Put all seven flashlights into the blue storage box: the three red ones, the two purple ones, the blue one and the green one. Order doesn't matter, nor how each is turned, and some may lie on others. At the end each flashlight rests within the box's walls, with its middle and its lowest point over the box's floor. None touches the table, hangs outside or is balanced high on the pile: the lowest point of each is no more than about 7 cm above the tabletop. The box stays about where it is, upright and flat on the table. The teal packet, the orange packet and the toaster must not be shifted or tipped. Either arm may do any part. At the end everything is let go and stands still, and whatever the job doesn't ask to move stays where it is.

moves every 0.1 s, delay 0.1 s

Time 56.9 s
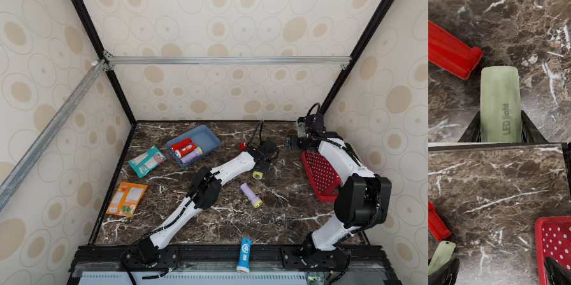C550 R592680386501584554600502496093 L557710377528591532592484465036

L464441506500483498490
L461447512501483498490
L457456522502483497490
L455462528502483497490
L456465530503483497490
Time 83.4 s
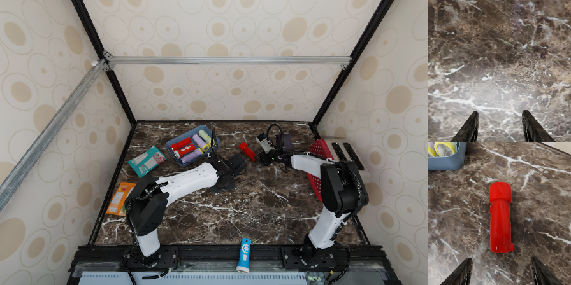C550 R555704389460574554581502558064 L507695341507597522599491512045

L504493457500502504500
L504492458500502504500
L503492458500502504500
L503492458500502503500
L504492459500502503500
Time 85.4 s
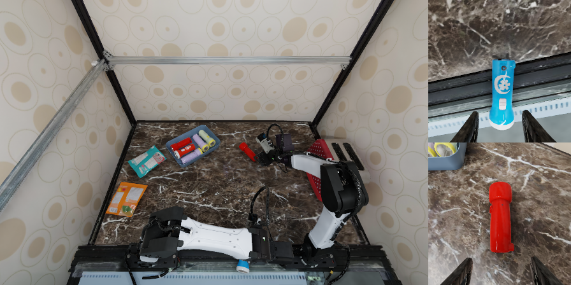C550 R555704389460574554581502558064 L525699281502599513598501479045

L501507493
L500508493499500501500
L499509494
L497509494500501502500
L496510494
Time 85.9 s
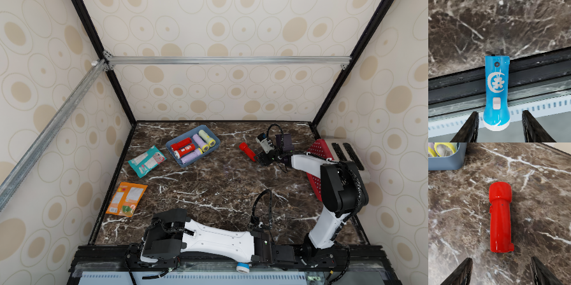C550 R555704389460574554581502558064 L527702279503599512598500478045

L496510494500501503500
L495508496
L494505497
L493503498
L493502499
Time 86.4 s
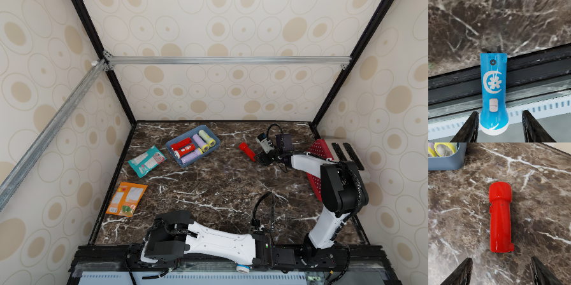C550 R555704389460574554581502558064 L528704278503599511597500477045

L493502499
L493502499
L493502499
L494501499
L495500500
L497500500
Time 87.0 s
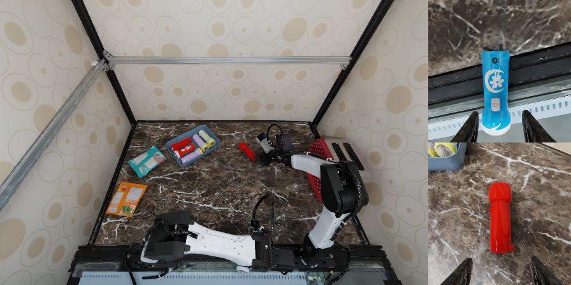C550 R555704389460574554581502558064 L527704277502599511597501476045

L498500501
hold
hold
hold
hold
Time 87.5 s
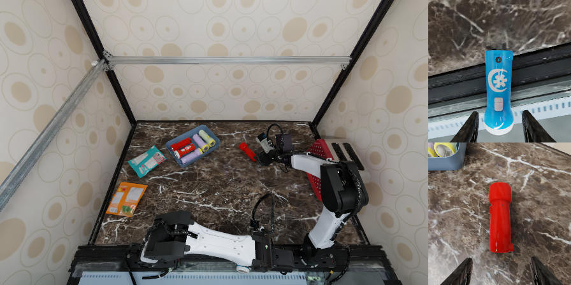C550 R555704389460574554581502558064 L526705277501599512597502477045

R493503508
R487506517
R482511522
R482515522499499501500
R485517519
R488516517
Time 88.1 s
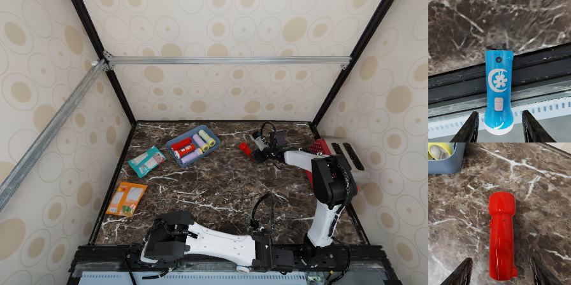C550 R550708396460575553580501560064 L526705277500599512597502477045

R490513514
R493506509
R494504509
R495503508
R494504509
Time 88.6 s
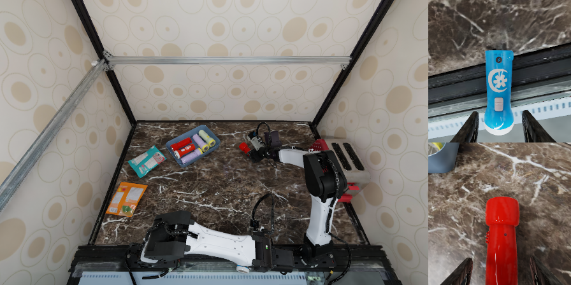C550 R548713400459575552580502560064 L526705277500599512597502477045

R494506507
R494506507
R495505507
R495505507
R497503505
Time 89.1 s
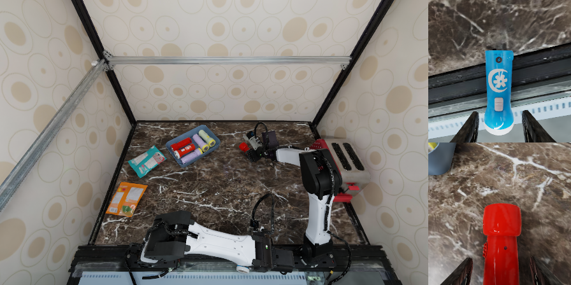C550 R546716402459575552580502560064 L526705277500599512597502477045

R498501503
R498500502
R498499502
R499499502
R499499501
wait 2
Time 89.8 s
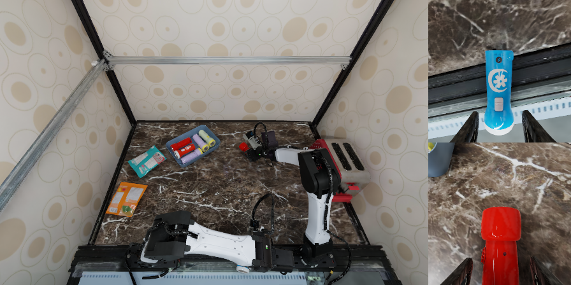C550 R545716403459574553580502560064 L526705277500599512597502477045

hold
hold
hold
R500502499500500500460
R500502499500500499460
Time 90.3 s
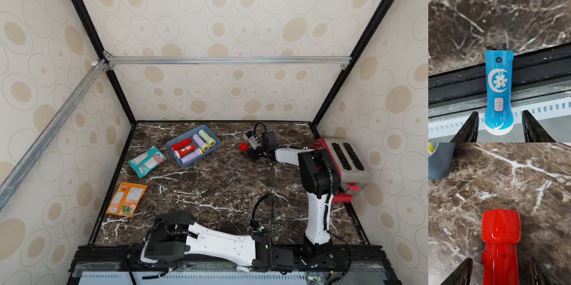C550 R545716404459574553581502559064 L526705277500599512597502477045

R500502499500500499460
R500502498500500500465
R500502499499500500465
R501502499499500500465
R500502498
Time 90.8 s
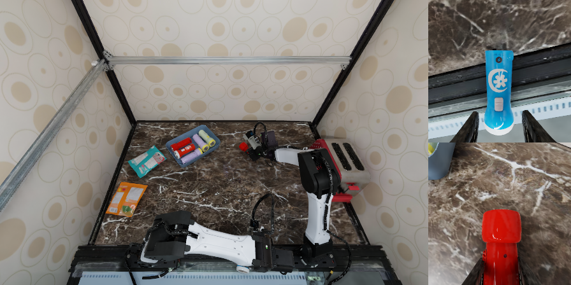C550 R545716404459574554581502559036 L526705277500599512597502477045

R500502498
R500502499
R500502498
R501502499
R500502499
R500502499
R500502499
R500502499
R500502499
R500502499
R500502499
R500502499
R500502499
R500501499
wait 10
R503487495
R505473492501500500490
R501455493502500501490
R496437496504500502490
R485426506508500504490
R484430512510500504490
R478430516512501505490
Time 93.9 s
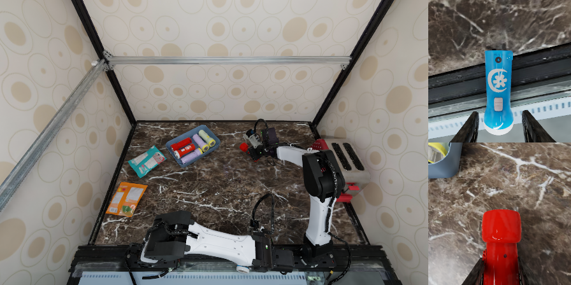C550 R544709400459577549581505559036 L526705277501599512597502477045

R475438515511501504490
R470440517511502504490
R464443520512502504490
R462452521512503504490
R463466521510503504490
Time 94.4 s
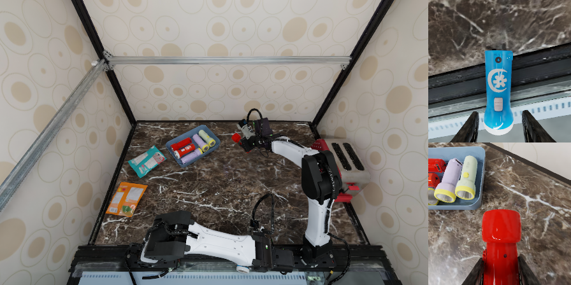C550 R531694404456573553579504561036 L526705277501599512597502477045

R464476520508504503490
R464478521508504503490
R463474522509504504490
R462471522511504505490
R462471523511504505490
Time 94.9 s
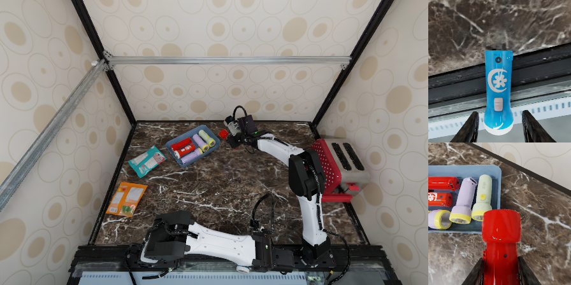C550 R517694408455571553579504561036 L526705277501599512597502477045

R462472522511504505490
R461473523510504505490
R462475522510504505490
R462477522510504505490
R464481521510504505490
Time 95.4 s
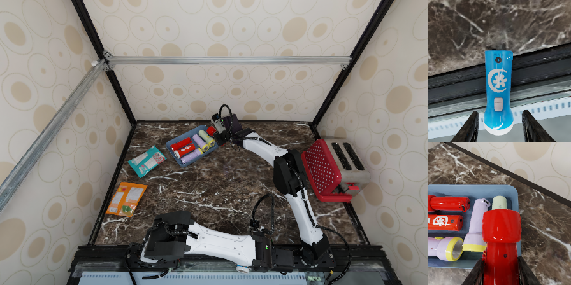C550 R498694415453567557579503561036 L526705277501599512597502477045

R465485520509504505490
R478482516508504504490
R485487514508504504490
R491489513509504504490
R490489516510504505490
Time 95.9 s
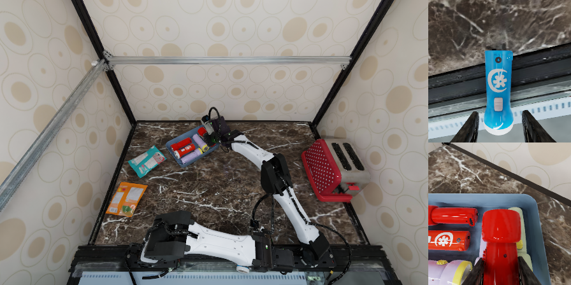C550 R487700418453567558579503561036 L526705277501599512597502477045

R491483516511503506490
R490479516511503506490
R492480516510502506490
R493484516510502506490
R493483515510502506490
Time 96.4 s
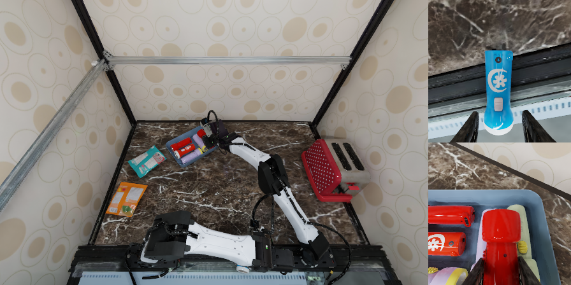C550 R486705419454566559580502560036 L526705277501599512597502477045

R493482514509502505490
R493481514509502505490
R493480515509502506490
R493478514509502506490
R494476513509502506490
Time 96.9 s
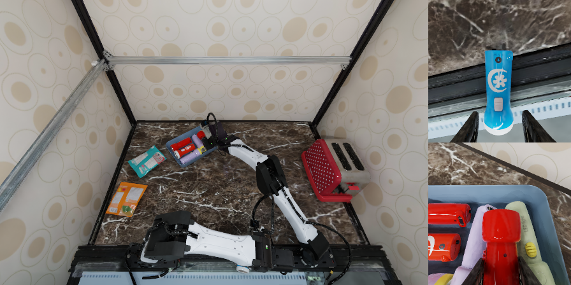C550 R485709420454566559580502560036 L526705277501599512597502477045

R495475512509502505490
R496475512509502505490
R496474512509502505490
R496474512509502505490
R495474511509502505490
R496475511508502505490
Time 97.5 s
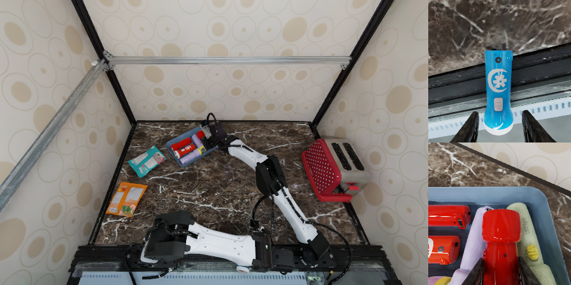C550 R485709421453565561580502560036 L526705277501599512597502477045

R496478509507501504490
R497481506505501503490
R498485504504500502490
R498488502
R499491501
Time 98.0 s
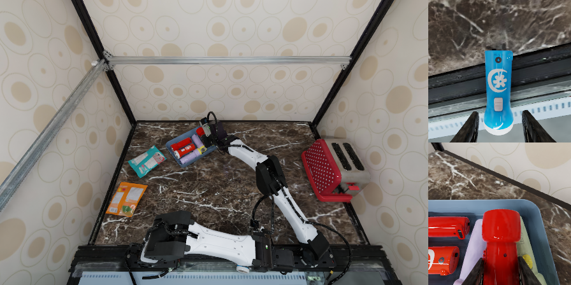C550 R484706423453560565581501558036 L526705277501599512597502477045

R499493500
R500493500
R500495499
R500497499
R500497499
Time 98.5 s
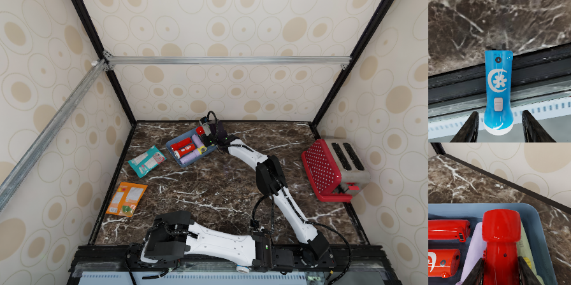C550 R483705424452559565581501559036 L526705277501599512597502477045

R500497499
R500497499
R500497499
R500497499
R501497499
R500497499
R500497500
R500497500
R500496500
R500497500
R500498500
hold
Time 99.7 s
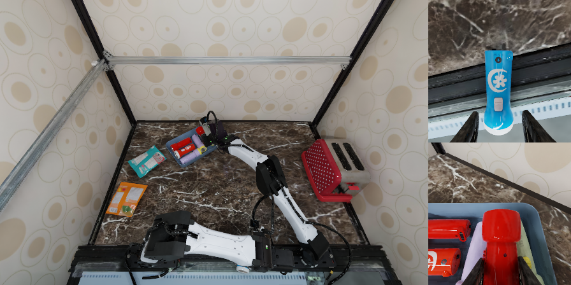C550 R483704423452559565581501559036 L526705277501599512597502477045

hold
hold
hold
R500502500499500500523 L499513501500500500519
R500502500499500500523 L498526503500501500519
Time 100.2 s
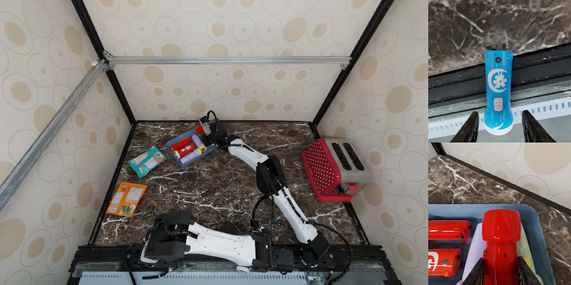C550 R483704424452559565581501559036 L526705277501599512597502477045

R500501500499500500521 L497539505500501500510
R501502500 L496547506
R507493492 L500533505
R512483485 L503518504
R517472479 L503505503
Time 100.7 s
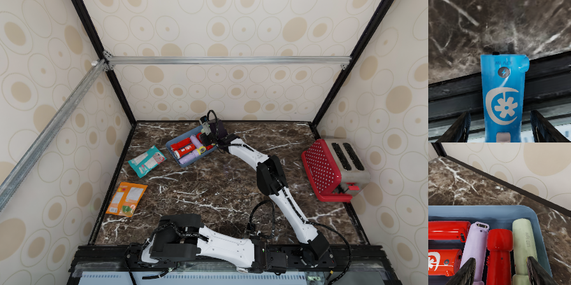C550 R484703422453560565581501559057 L525717278500599512597503476063

R516460480 L500503503
R511468486503501502500 L497503503
R511476485500501501500 L495503503
R513484483496502499500 L495503503
R511496483494502497500 L496502502
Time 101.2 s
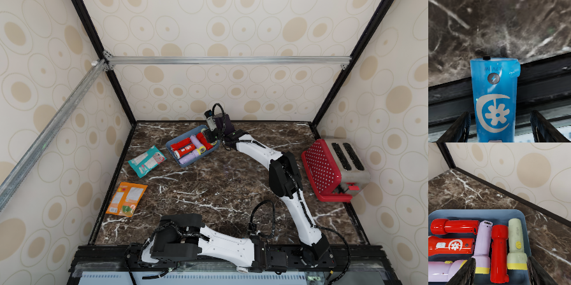C550 R490685415452557566581501559057 L526718278502599511597501476063

R518499482491503496500
R525502481489505495500
R537513482487506494500
R545519485486507493500
R550524488486508493500
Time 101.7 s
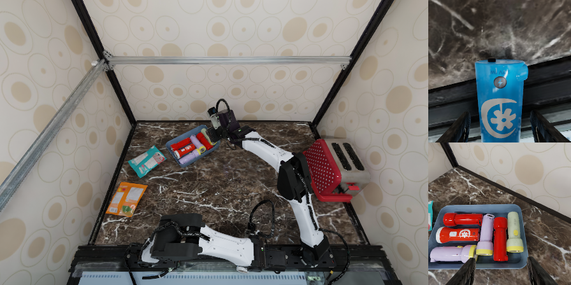C550 R495677408454562563582502558057 L526718279501599512597502475063

R554526492486509493500
R554527491486509494500
R551525489486508494500
R549524487487507494500
R548523487487507494500
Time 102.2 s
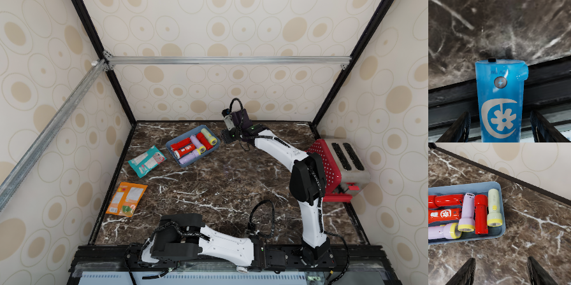C550 R513679404464572560587503549057 L526718279501599512597502475063

R549524486487507494500
R549524486486507494500
R549526485486507494500
R548526484486507494500
R534525486489504495500
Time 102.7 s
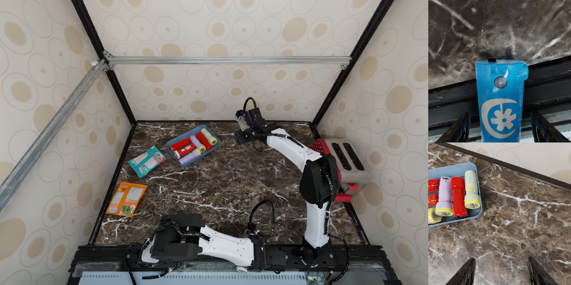C550 R530681401473579555591503541057 L526718279501599512597502475063

R530525486489504495500
R528524487490503496500
R529525487490503495500
R526522490491503496500
R521522491492502496500
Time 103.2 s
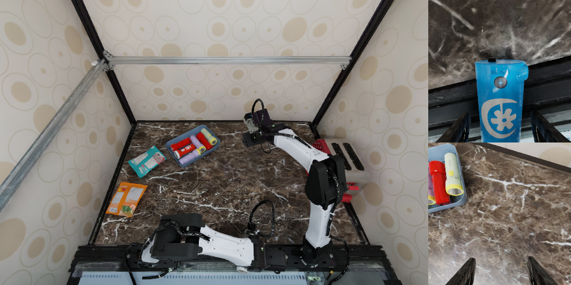C550 R540684398478584551593503536057 L526718279501599512597502475063

R517524491492502497500
R516525490492502497500
R516524491493502497500
R516523491493502497500
R515521492493502497500
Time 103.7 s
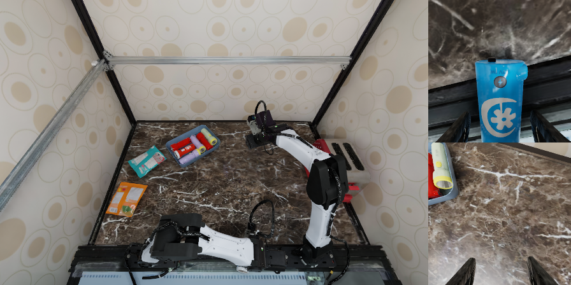C550 R544687397481585548594502534057 L526718279501599512597502475063

R515520493494502497500
R514520493494502497500
R512520493494502497500
R510517494495501497500
R509516494495501498500
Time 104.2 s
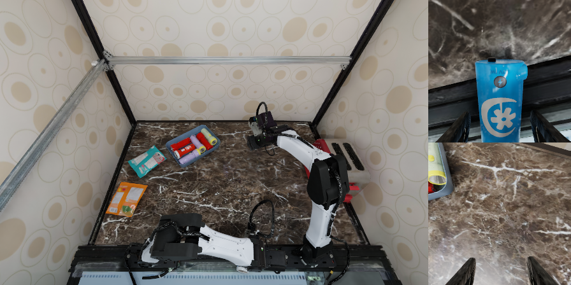C550 R546688396482587547594502533057 L526718279501599512597502475063

R509516494495501498500
R509516494495501498500
R508514495496501498500
R505510497497501498500
R502507498
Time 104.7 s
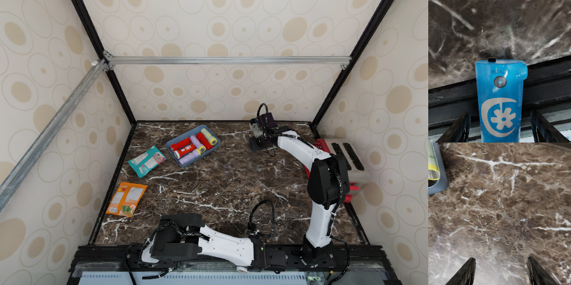C550 R548691395483588545595502532057 L526718279501599512597502475063

R501505499
R500504499
R500504500
R500504500
R500504500
R500503500
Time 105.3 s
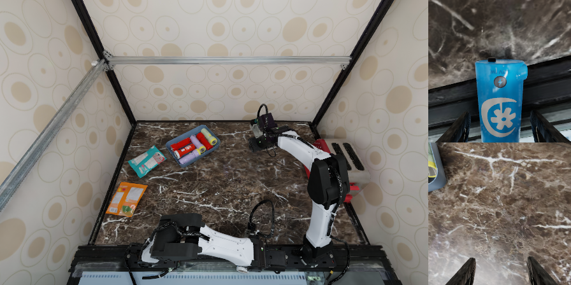C550 R548691394484588544595502532057 L526718279501599512597502475063

R500503500
R499503500
R499503500
R499503500
R500502501
hold
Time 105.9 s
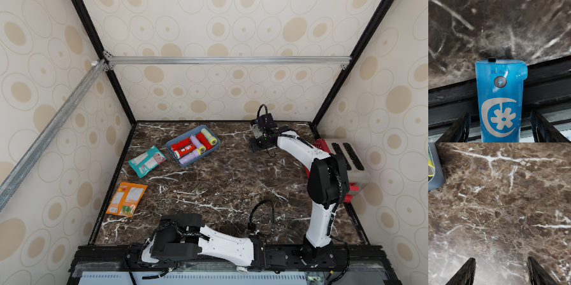C550 R548692394485589543595501531057 L526718279501599512597502475063

hold
hold
hold
L500500500500500500460
L500500500500500500460
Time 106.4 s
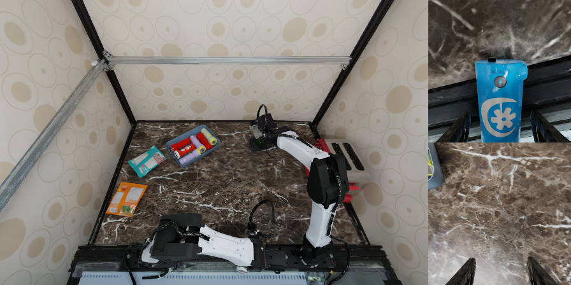C550 R548692394485589543595501531057 L526718279501599512597502475054

L500500500500500500460
L500500500500500500462
L500500500500500500462
L500500500500500500462
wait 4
L500484499
L499468499500502501490
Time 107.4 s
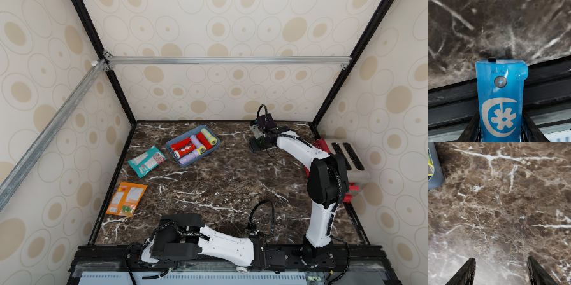C550 R548692394485589543595501531057 L525718279501599512597502475038

L496454507500504501490
L495445514500506500490
L487454525501508501490
L480466531501508503490
L477479534501509504490
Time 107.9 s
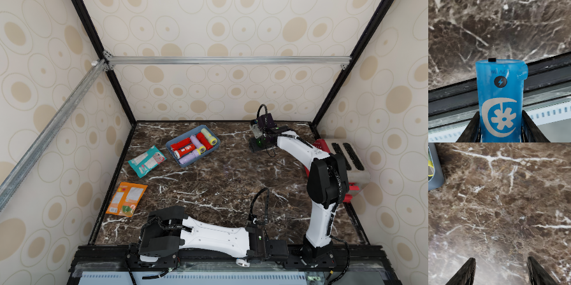C550 R548692394485589543595501531057 L524703284503599512596500472038

L477486535501510504490
L476492536501511504490
L477494536501511504490
L479496536500511503490
L480498536500512502490
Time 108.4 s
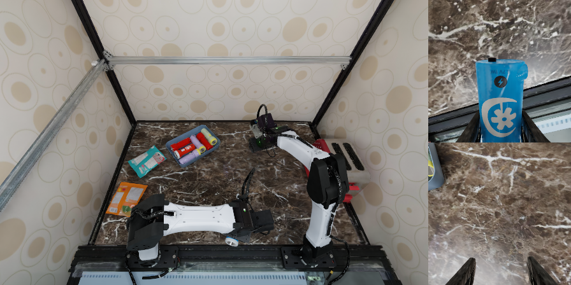C550 R548692394485589543595501531057 L516697298501599512594503467038

L481499535500512501490
L483500535500512500490
L487499536501512499490
L488499537501513499490
L488499537501513499490
